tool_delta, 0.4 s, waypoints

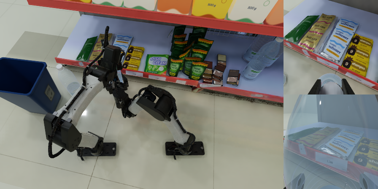R -165 806 566, -27 0 96, 96 -2 27, 78. L -167 670 570, -16 56 81, 97 -4 22, 29. Camera 961, -1 87 49, 100 2 0

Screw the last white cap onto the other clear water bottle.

R499502496535499501458 L490505504464495531498
